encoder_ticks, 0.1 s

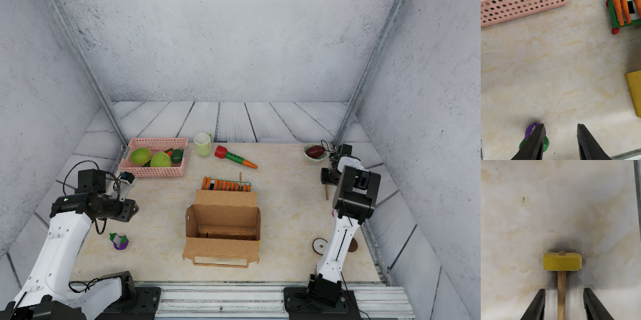R joints -20 130 96 -36 -4 -10, 479 -469 18, 33 -6 -94, -17 -99 0, 38. L joints 10 58 54 -59 12 22, 239 312 189, 48 -13 -87, -25 -97 0, 34. Camera -145 -56 875, 66 0 -75, 0 -100 1
1819,3527,3136,1637,2007,1935,38,2166,2709,2666,1375,2186,2301,34

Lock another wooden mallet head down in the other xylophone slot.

1826,3528,3121,1654,2012,1946,27,2166,2709,2666,1375,2186,2301,35
